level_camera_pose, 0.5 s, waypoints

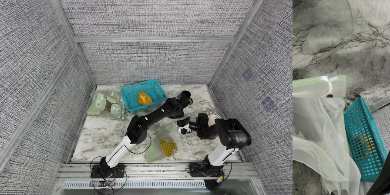R 219 812 423, -89 25 38, 1 -83 56, 5. L 218 779 458, 26 92 29, 96 -27 -2, 23. Camera 887, 0 78 63, 100 0 0
R555703356411525538501417556005 L554695364526592529596473498023

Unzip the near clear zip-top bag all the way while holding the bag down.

R555703356411525539501417556020 L532677372518591537598482496031
